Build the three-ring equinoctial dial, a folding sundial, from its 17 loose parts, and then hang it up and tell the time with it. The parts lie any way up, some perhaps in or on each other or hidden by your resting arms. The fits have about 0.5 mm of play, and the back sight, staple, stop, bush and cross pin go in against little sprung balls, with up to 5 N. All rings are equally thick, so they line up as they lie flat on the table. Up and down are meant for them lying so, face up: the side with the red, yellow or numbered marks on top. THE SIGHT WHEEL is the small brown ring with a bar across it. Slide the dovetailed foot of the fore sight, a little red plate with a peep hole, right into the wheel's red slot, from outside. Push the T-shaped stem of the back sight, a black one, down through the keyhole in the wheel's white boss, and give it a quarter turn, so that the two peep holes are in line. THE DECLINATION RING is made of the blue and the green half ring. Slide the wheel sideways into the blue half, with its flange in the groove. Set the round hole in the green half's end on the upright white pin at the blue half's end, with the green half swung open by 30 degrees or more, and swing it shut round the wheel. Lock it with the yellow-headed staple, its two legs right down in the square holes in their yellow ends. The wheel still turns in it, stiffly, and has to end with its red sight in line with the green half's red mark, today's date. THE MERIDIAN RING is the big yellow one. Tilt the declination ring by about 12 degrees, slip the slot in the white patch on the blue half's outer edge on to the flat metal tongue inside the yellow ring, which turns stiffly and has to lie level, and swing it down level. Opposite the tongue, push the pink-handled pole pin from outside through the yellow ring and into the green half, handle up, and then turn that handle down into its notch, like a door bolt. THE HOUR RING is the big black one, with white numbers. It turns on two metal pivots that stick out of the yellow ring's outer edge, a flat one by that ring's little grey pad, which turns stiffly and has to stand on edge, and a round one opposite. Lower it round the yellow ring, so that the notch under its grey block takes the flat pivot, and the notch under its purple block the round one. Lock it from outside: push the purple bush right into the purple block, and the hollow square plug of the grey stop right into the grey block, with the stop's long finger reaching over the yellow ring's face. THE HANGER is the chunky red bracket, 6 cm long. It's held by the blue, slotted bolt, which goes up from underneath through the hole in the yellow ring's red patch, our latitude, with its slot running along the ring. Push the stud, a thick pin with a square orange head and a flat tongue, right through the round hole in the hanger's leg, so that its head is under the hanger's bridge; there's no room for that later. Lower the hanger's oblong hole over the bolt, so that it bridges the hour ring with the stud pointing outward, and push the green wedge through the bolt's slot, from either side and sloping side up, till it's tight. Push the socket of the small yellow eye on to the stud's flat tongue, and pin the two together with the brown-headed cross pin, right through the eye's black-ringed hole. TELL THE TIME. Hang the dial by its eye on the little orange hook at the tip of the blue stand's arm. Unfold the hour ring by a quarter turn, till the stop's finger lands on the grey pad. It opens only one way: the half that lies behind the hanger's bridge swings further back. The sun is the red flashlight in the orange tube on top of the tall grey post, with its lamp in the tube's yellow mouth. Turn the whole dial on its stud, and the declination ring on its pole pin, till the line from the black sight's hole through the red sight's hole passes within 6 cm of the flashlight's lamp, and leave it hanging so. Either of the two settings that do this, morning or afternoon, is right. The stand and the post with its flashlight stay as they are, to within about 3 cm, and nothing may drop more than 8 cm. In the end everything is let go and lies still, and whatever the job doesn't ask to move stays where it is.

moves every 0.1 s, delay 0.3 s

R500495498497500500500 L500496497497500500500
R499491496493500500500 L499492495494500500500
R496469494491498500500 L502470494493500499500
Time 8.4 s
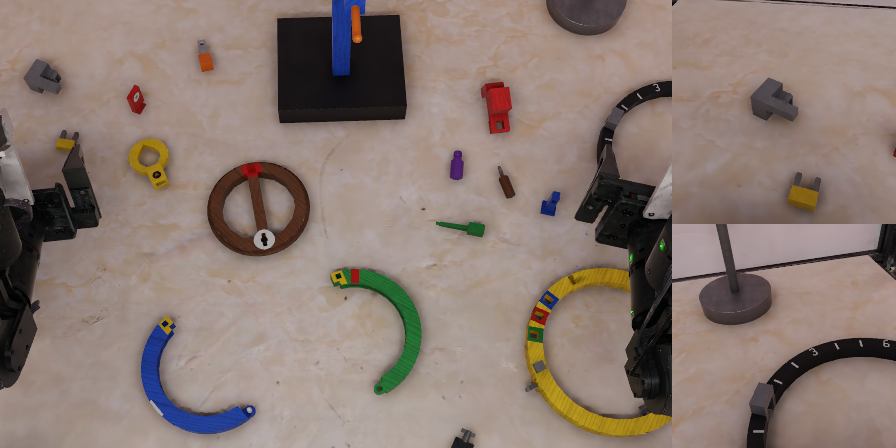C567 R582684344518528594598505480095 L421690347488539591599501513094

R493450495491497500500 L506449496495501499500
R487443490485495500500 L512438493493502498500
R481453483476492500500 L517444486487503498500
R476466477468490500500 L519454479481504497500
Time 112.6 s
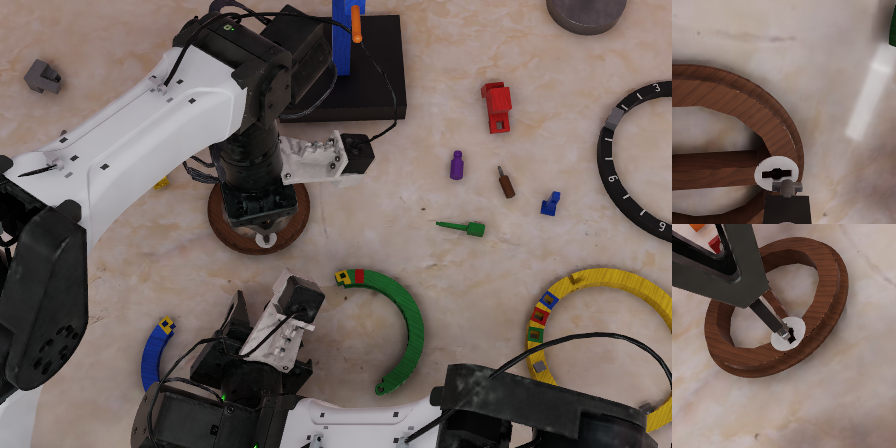C567 R479701311492546588586547483034 L482695331503599488525488404019

L501501500
L502501499502499500490
L502502499
L502502499503499501490
L502503498504499501490
L501503497504499501490
L500501498504499501490
L501498499505499501490
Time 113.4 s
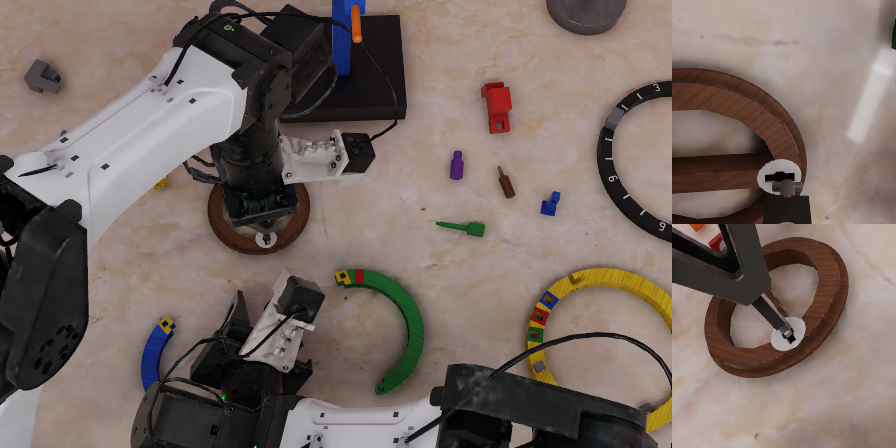C567 R479701311492546588586547483034 L482696331503599489525488404019

L501498499506499501490
L502499499506499501490
L501500500505499501490
L500501500504499502490
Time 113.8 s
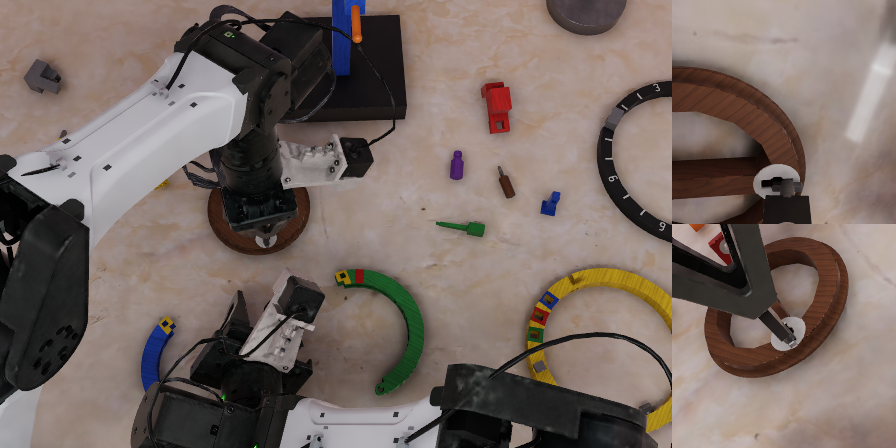C567 R479701311492546588586547483034 L482697330503599489526488404019

L499501502504499502490
L499501503504499502490
L499501504504499501490
L498501506504499501490
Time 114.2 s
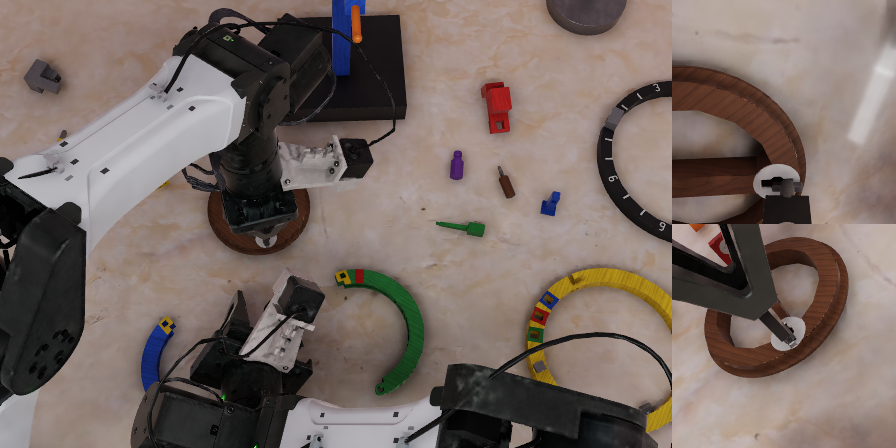C567 R479701311492546588586547483034 L482697330503599490526489404019

L499501506504500501490
L500501507505500502490
L501501506506500502490
L502501505507500502490
L502501504507500502490
L501501504508500502490
L500501504509499503490
L500501504509499503490
L500501503509499503490
L500501504509499503490
L500501504509499502490
L500501504509499502490
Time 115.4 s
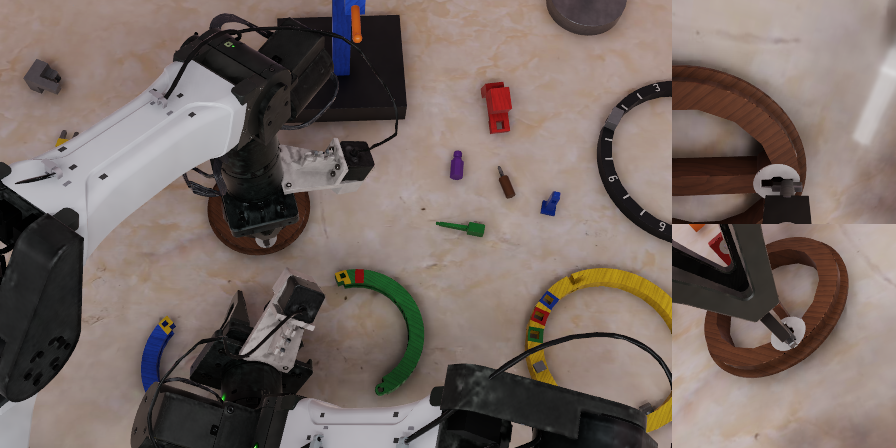C567 R479701311492546588586547483034 L482697330502600492526492404019

L500501504509499502490
L500502504509499503490
L500502504509499503490
L500502504509499503490
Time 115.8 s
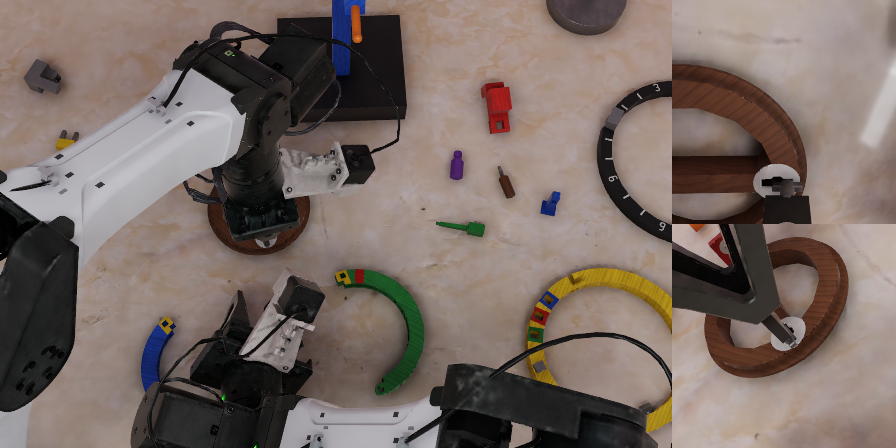C567 R479701311492546588586547483034 L482697330502600496526495404019

L500502503509499502490
L500502503509499502490
L500503503508499502490
L501505503507499502490
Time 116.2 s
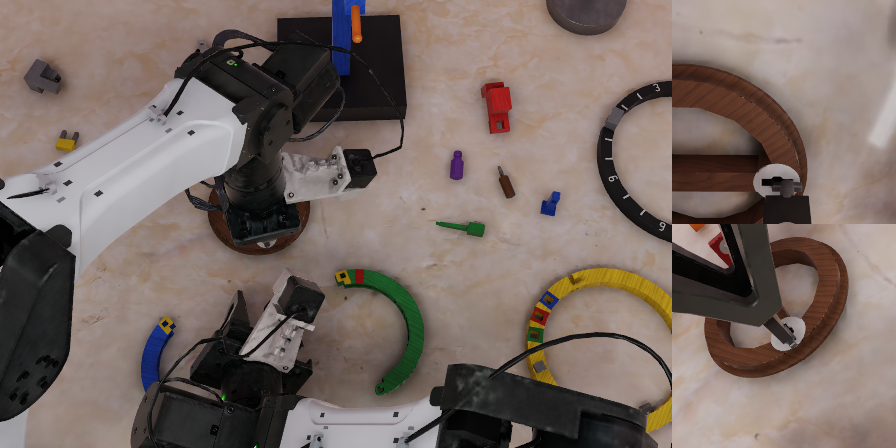C567 R479701311492546588586547483034 L482697329501600499526499403019

L500508503506499502490
L500511503505499502490
L499513502504498502490
L499516500503499502490
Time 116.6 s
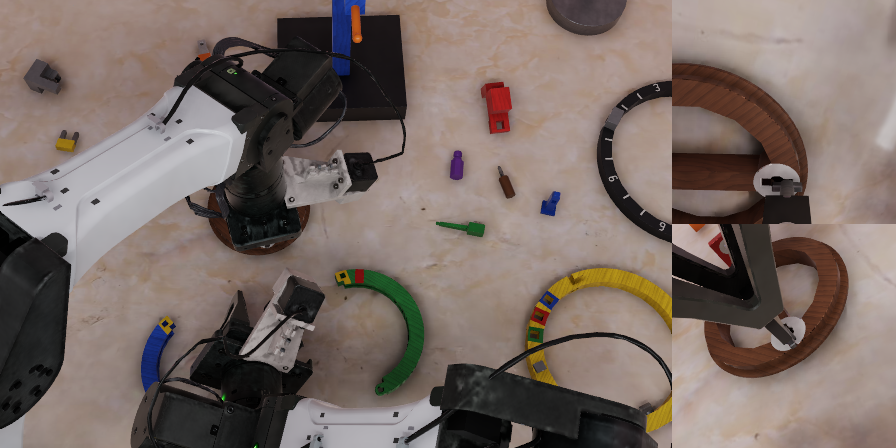C567 R479701311492546588586547483034 L482697329500600502525501403019

L498518499502499503490
L497520497501499504490
L496523496500499504490
L495525495499499505490
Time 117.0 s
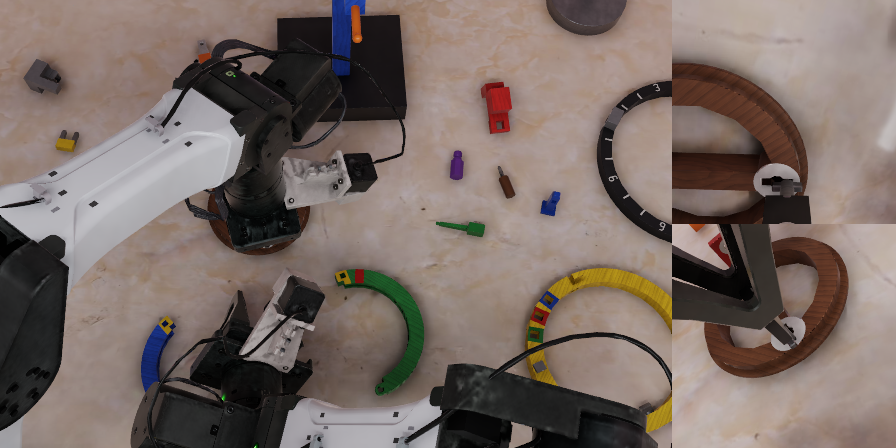C567 R479701311492546588586547483034 L482697329501600502525502403019

L495525495499499505490
L496525495499499505490
L497521497500499504490
L498517500502499503490
L499514502503499503490
L500511504504499502490
L500511504504499502490
L500511503504499502490
L500511504504499502490
L500511503504499502490
L500511503504499502490
L500511503504499502490
L500511504504499502490
L500511503504499502490
L500511503504499502490
L500511503504499502490
L500511503504499502490
L500511503504499502490
L500511504504499502490
L499508502502499502490
L498504501501499501490
L498501501500499501490
L499498500499500500490
L500498501
L500498501498500499490
hold
L500500501498500499490
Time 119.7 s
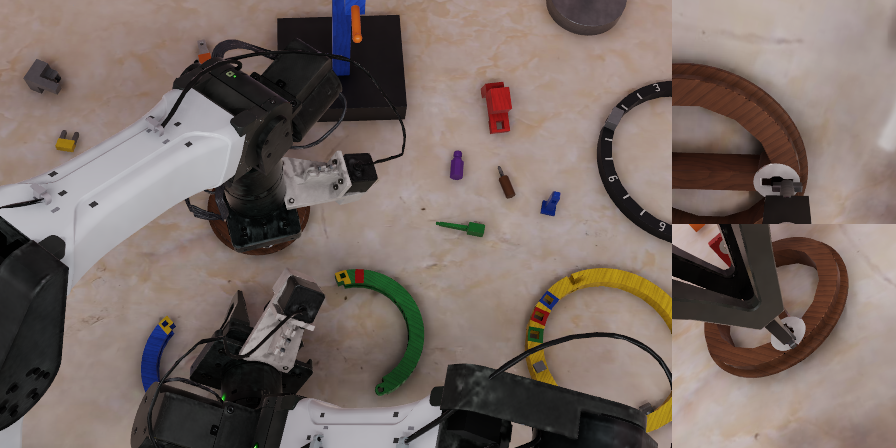C567 R479701311492546588586547483034 L482697329501600502525502403019

L500500501497500499490
hold
L501499501498500499490
L500499500498501499490
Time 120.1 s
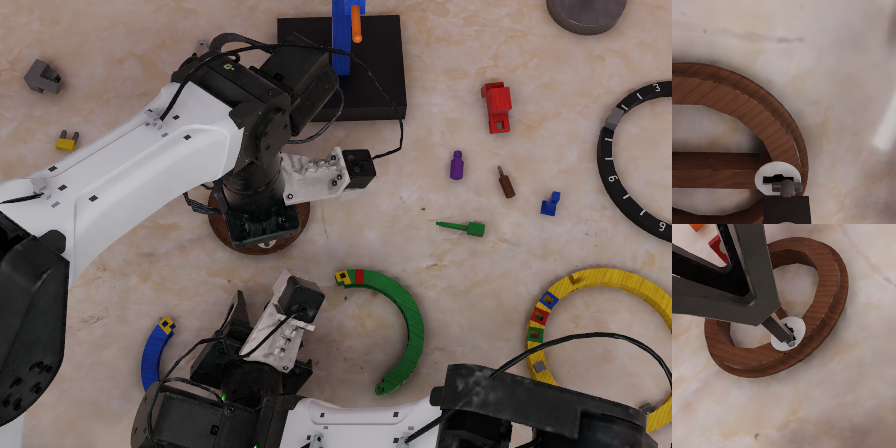C567 R479701311492546588586547483034 L482697329501600500526500403019

L501499500497501499490
hold
L500501501497500500490
L499501500497500500490
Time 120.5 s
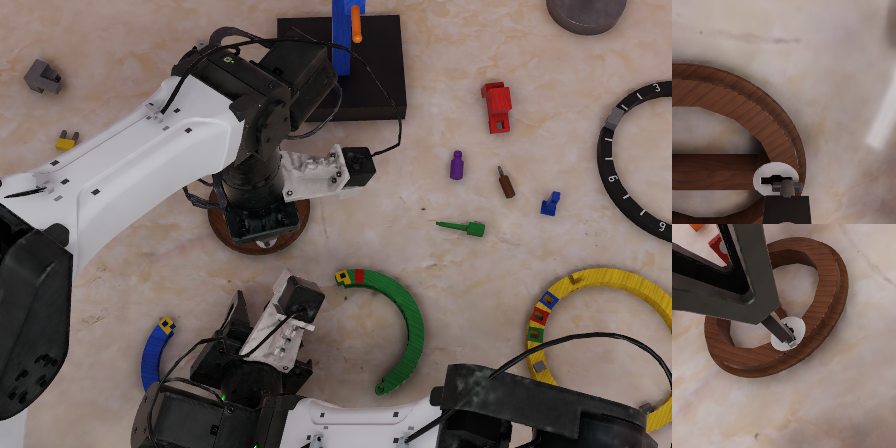C567 R479701311492546588586547483034 L482697330502600497525497403019

L499500500497500499490
L499500500497500499490
L500500500497500499490
L501500501497500499490
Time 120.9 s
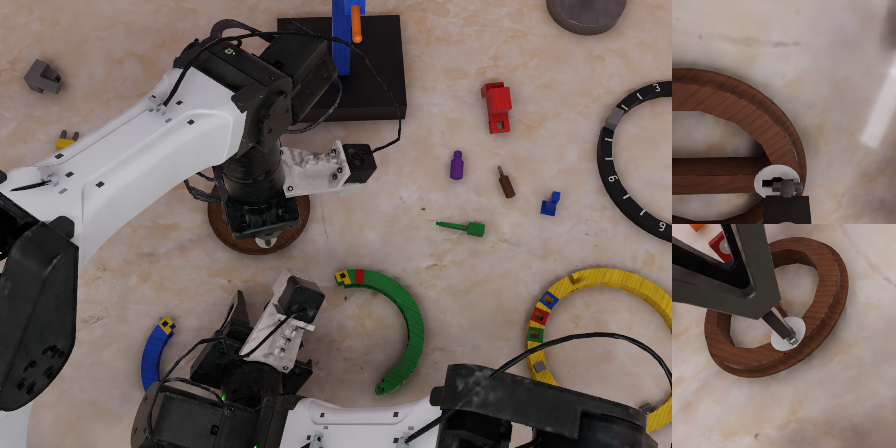C567 R479701311492546588586547483034 L482697330503600495525494403019

L500501501497500499490
L499500500497500500490
L499500500497500500490
L500499500497500499490
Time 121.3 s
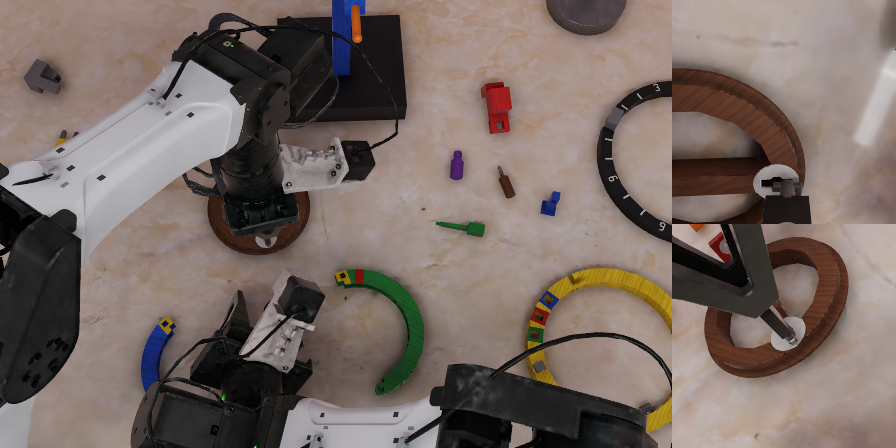C567 R479701311492546588586547483034 L482697330504600492525491404019

L500500500497500499490
L499500501497500499490
L499500501497500500490
L500500501497500500490
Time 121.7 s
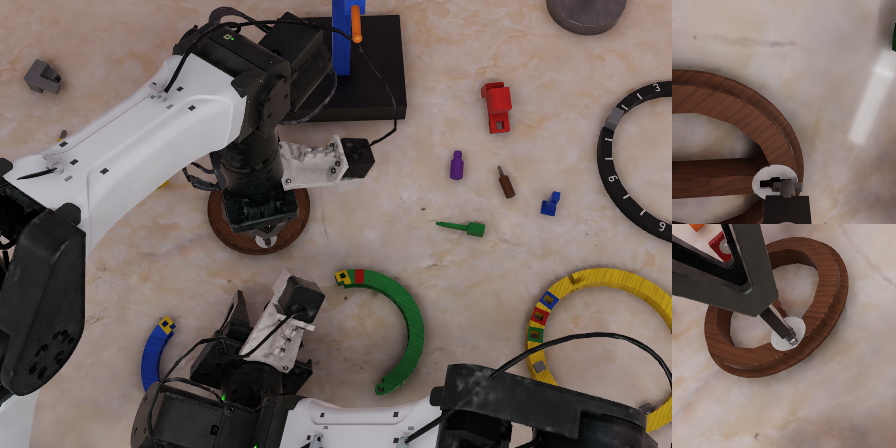C567 R479701311492546588586547483034 L482697330504599489525489404019

hold
hold
hold
hold
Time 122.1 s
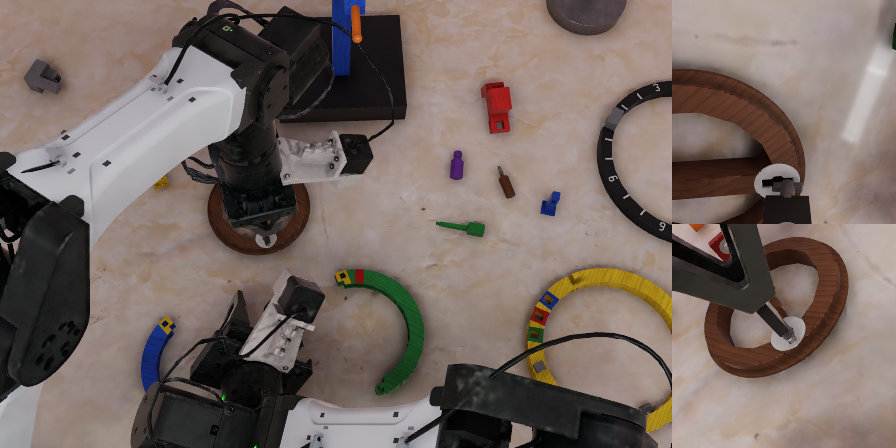C567 R479701311492546588586547483034 L482697331504599487525486404019

hold
hold
hold
hold
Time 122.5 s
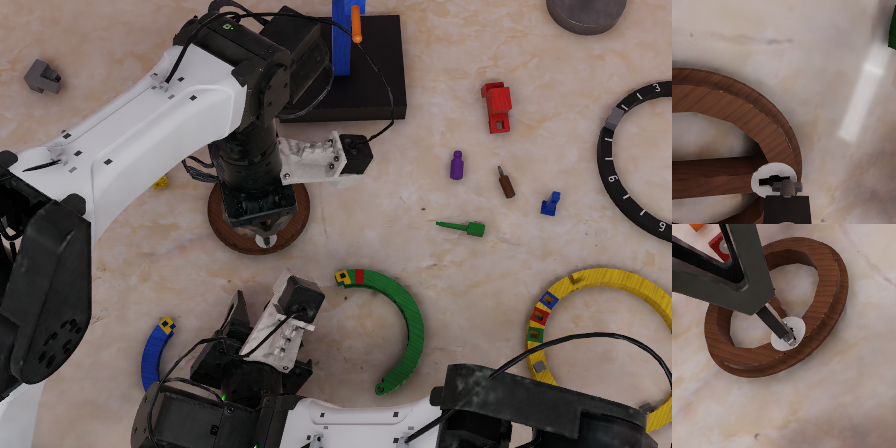C567 R479701311492546588586547483034 L482697331504599486525485404019

L501501500
L501502500
L501503500
L501503500
L500502501
L499502502
L499502503
L499502504
L500501504
L500501504
L500501504
L499501504
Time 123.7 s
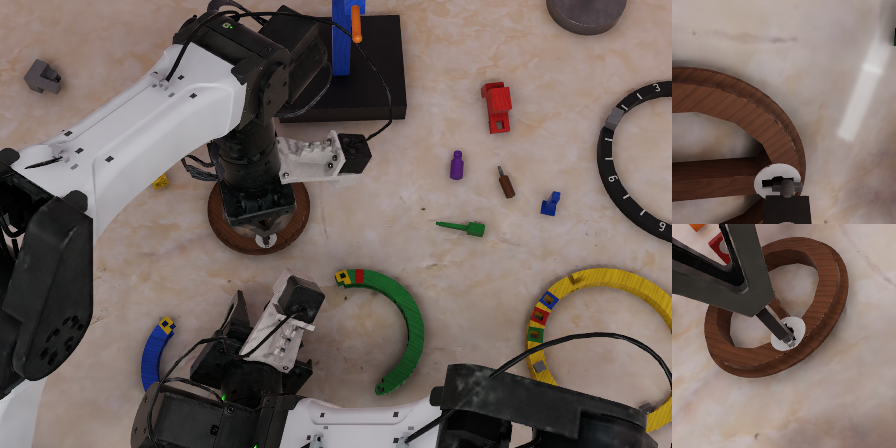C567 R479701311492546588586547483034 L482697331504599485525484405019

L499501504
L499501503
L499500503
hold
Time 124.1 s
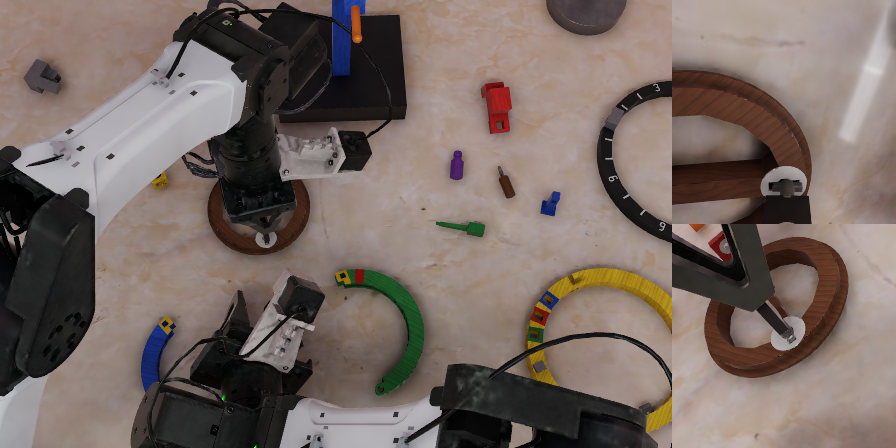C567 R479701311492546588586547483034 L482698332505599485525484405019

hold
hold
hold
hold
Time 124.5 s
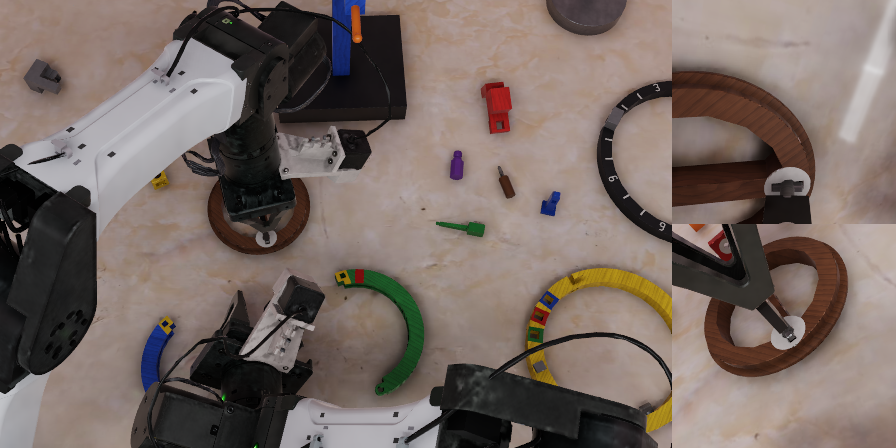C567 R479701311492546588586547483034 L482698332505599485525484405019

L500500500
L502500500502500500490
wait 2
L501500499
L502500499503500501490
hold
L500498499503500501490
L500496500503500501490
L500496499503500501490
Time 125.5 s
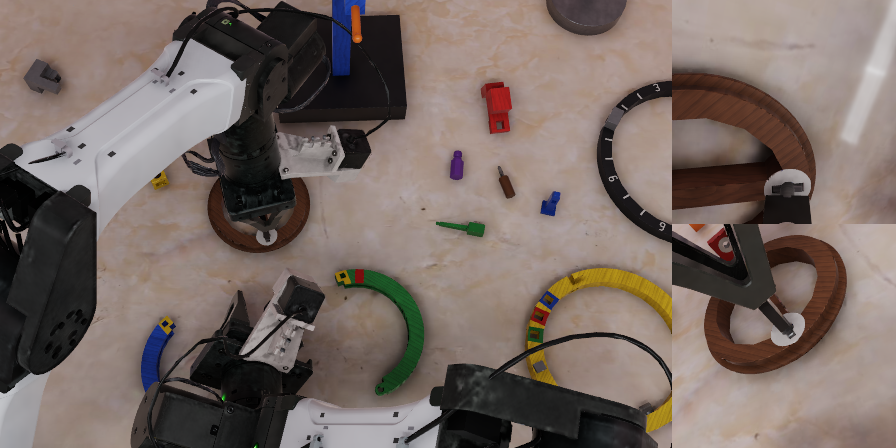C567 R479701311492546588586547483034 L482699333505599486525485404019

L500496500
L500496500
L500496500502500500490
L500497499
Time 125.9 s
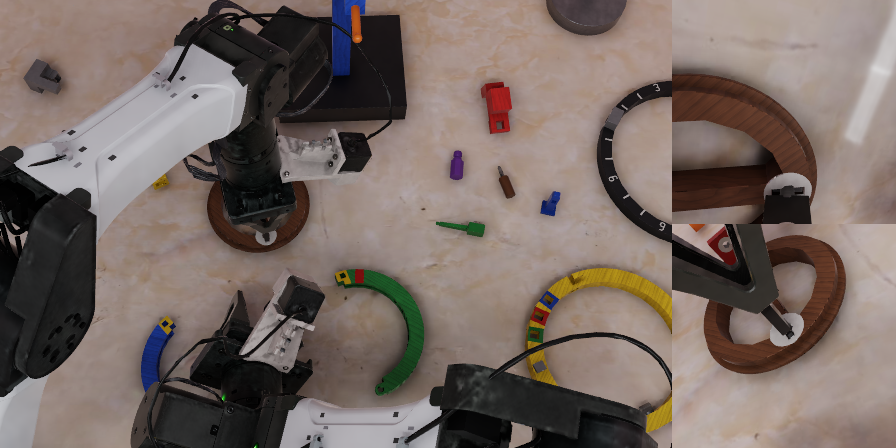C567 R479701311492546588586547483034 L482699333504599488525487404019

L501498499
L501499499501500500490
hold
hold
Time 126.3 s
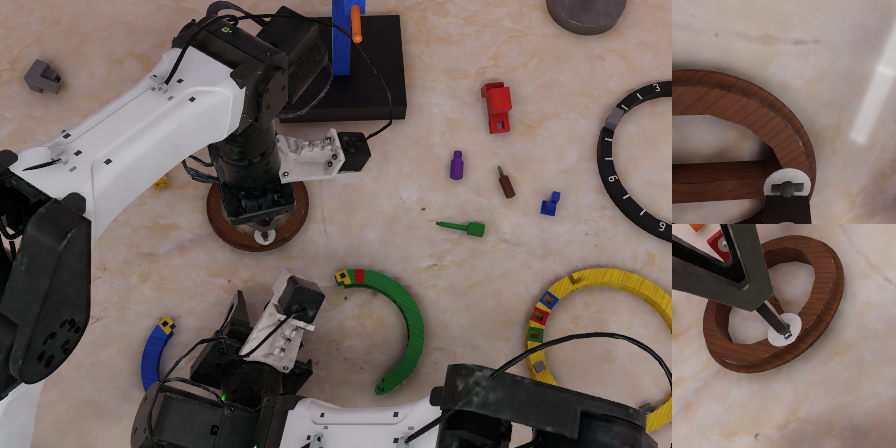C567 R479701311492546588586547483034 L481698333503599490525489404019

L501500500501500500490
hold
L501500499502500500490
hold
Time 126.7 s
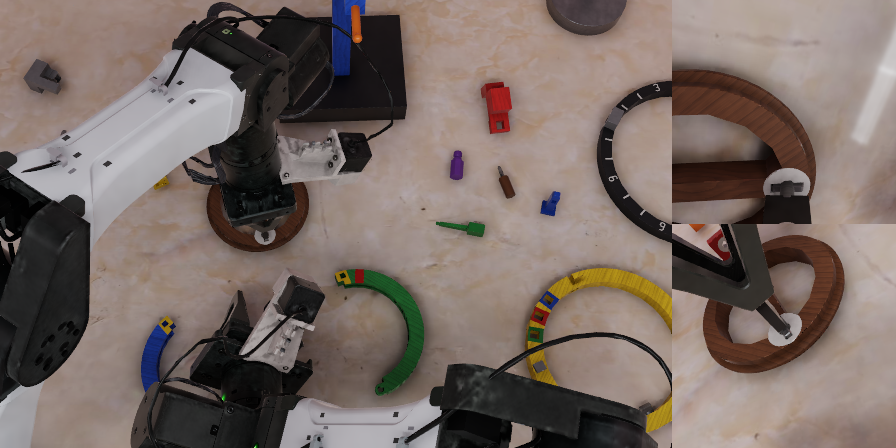C567 R479701311492546588586547483034 L481698333503599490526490404019

hold
hold
L500500500501500500490
hold
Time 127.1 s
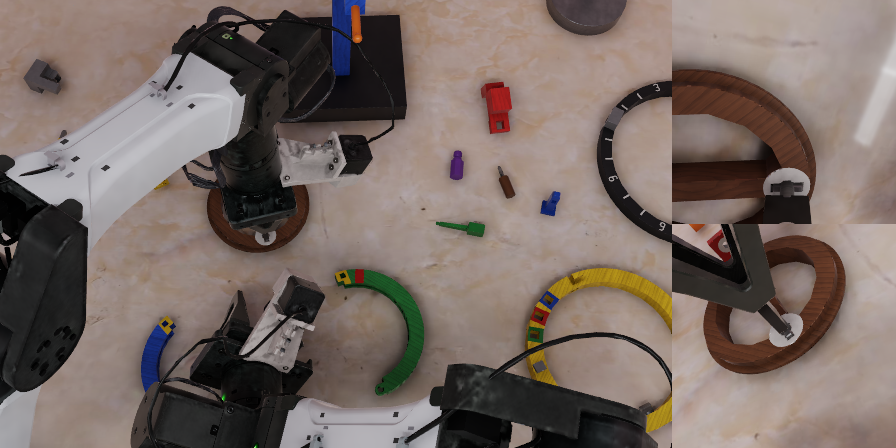C567 R479701311492546588586547483034 L482698332503600492525491404019

L500501500502500501490
hold
hold
hold
L500500500502500500490
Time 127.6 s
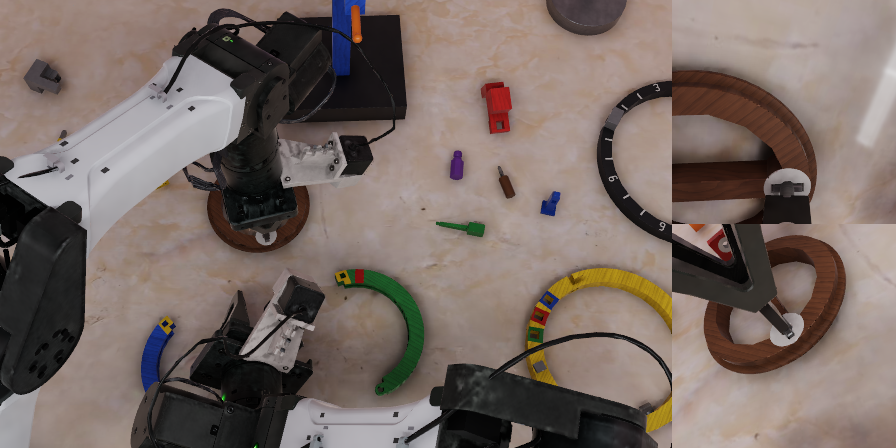C567 R479701311492546588586547483034 L482698332503600493526492404019

hold
hold
hold
L500500500501500501490
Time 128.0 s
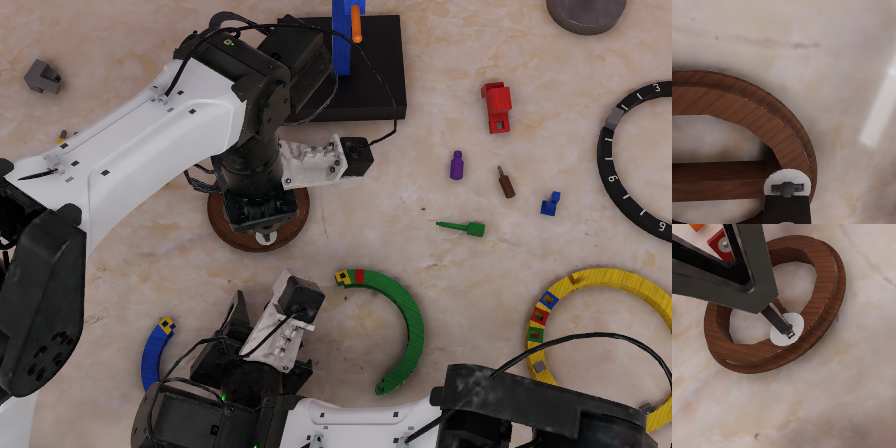C567 R479701311492546588586547483034 L482698332503600494526494404019

hold
L500501499
L500501499502500500490
hold
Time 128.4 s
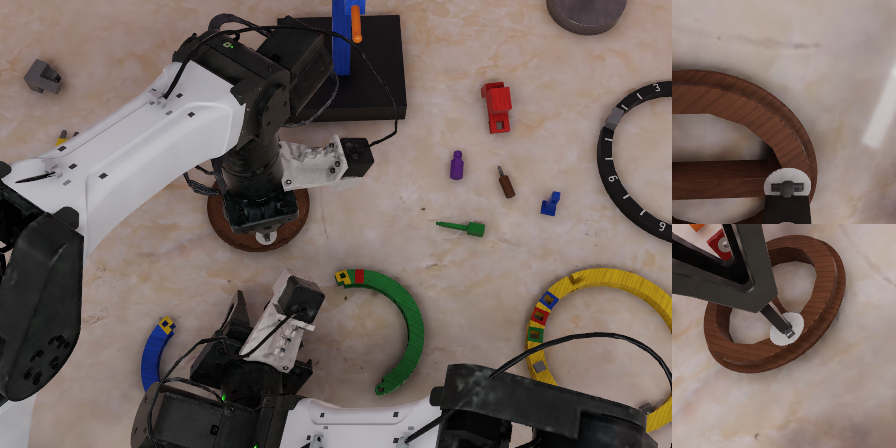C567 R479701311492546588586547483034 L482698332502600495525495403019

hold
hold
L500500499501500500490
hold
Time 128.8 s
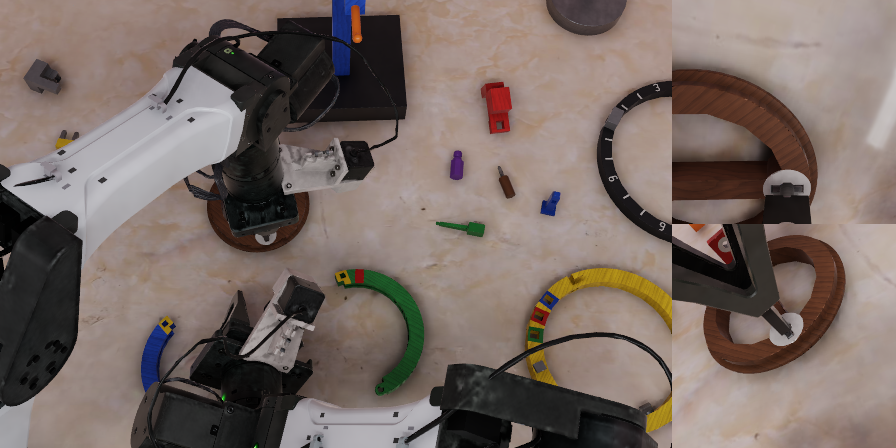C567 R479701311492546588586547483034 L482698332502600497525496403019

hold
L500499500501500501490
hold
L500500499501500501490
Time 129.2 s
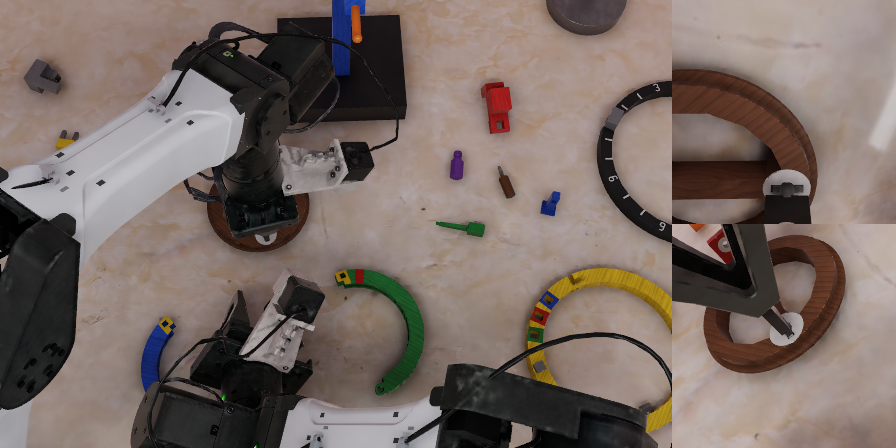C567 R479701311492546588586547483034 L482698332502600498525497403019

hold
L500500499502500500490
hold
hold
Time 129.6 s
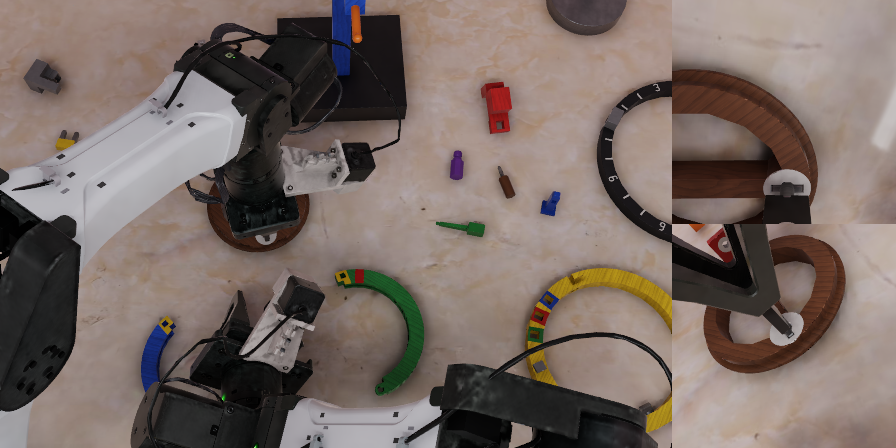C567 R479701311492546588586547483034 L482698332501600499525498403019

hold
L500501500501500501490
hold
hold
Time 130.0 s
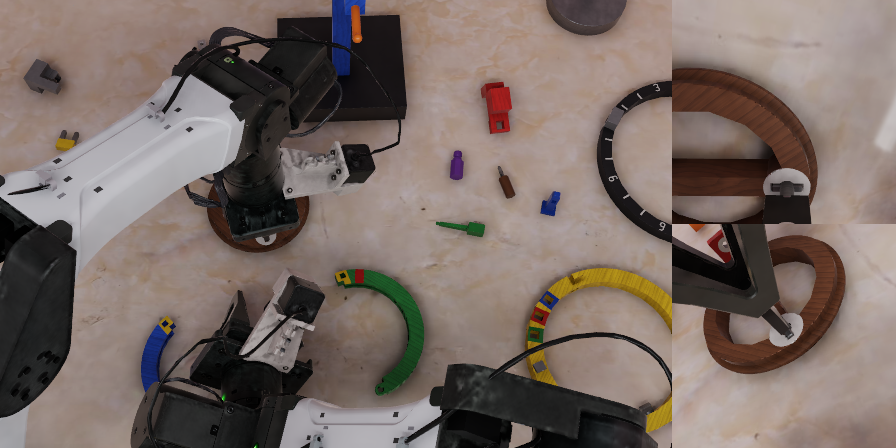C567 R479701311492546588586547483034 L482698331501600500525500403019

L500500500502499500490
hold
hold
L501499500
L501500500501500500490
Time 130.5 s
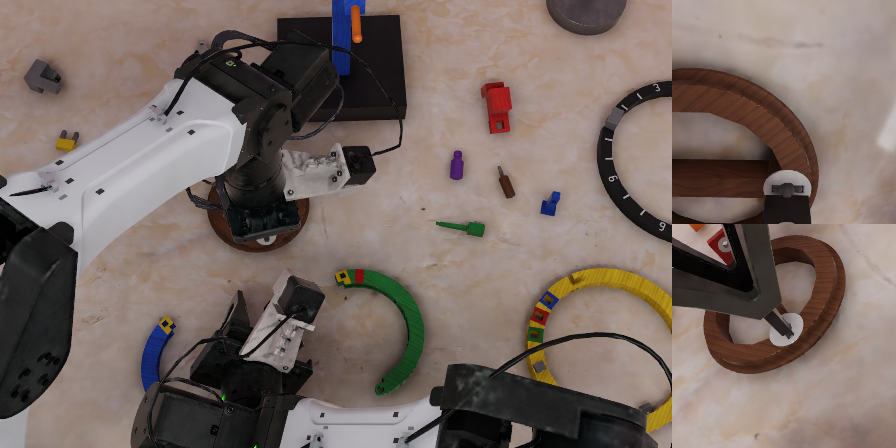C567 R479701311492546588586547483034 L482698331501600501525501403019

L501501499
L500502499
hold
hold
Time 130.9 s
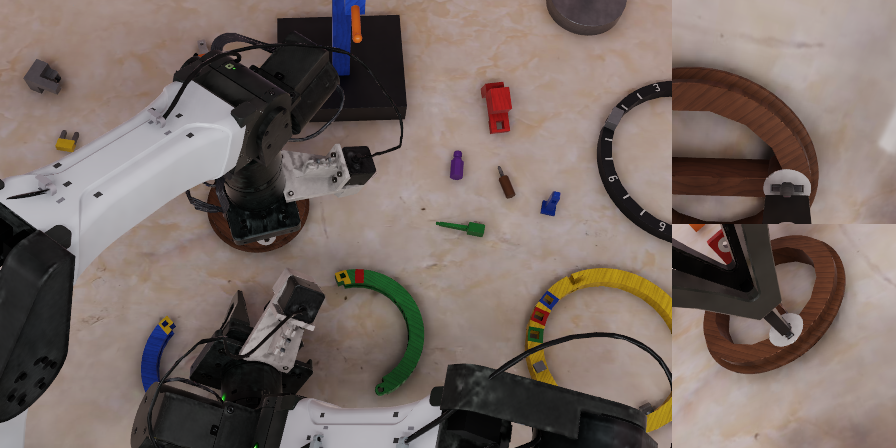C567 R479701311492546588586547483034 L482698331501600502526502403019

hold
hold
L499502500
L499504502
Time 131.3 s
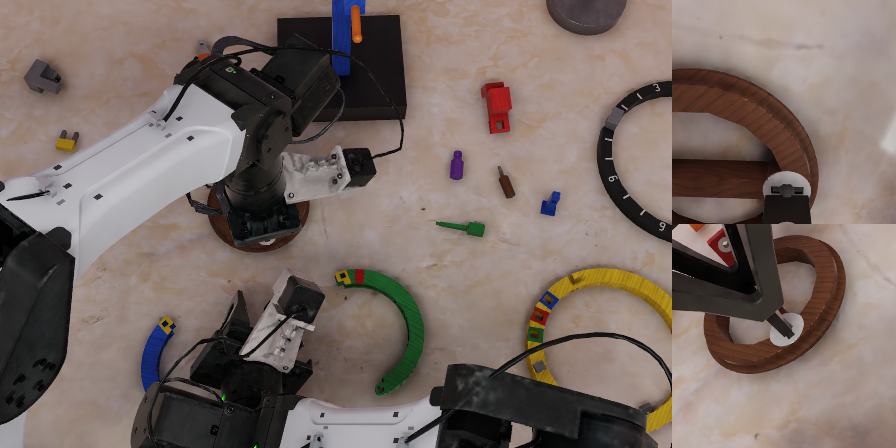C567 R479701311492546588586547483034 L482699331501600503526503403019

L498506502
L498508502499499501490
L497510499
L497510498497500502490
L495512497496500502490
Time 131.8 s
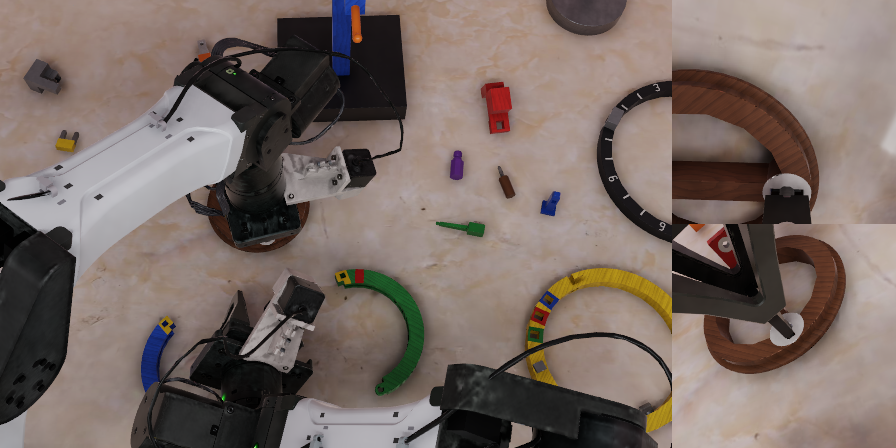C567 R479701311492546588586547483034 L482699331501600503526503403019

L495513497496500503490
L495515495495500503490
L495517494495500503490
L494517495495500503490
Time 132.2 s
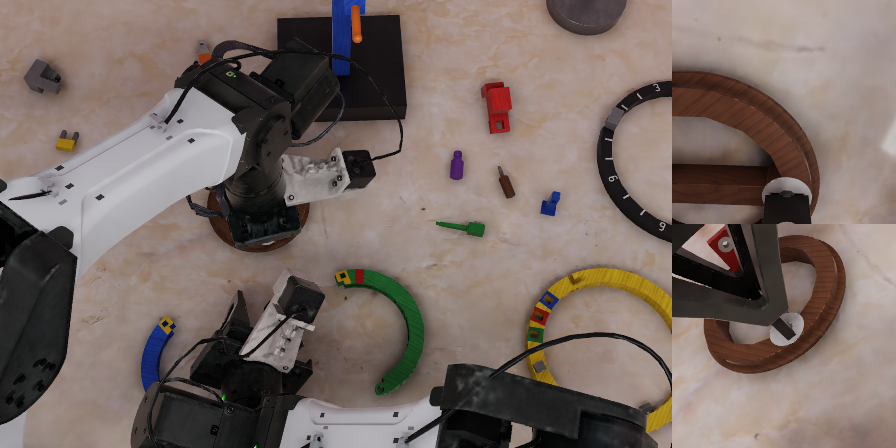C567 R479701311492546588586547483034 L482700331501600504526503404019

L494517495495500503490
L496512497496500503490
L497508499497500502490
L498505500498500501490
L499501503499500501490
L499501502
L499501502
L499502502
L499502502
L499502502
L499502502
L499503501
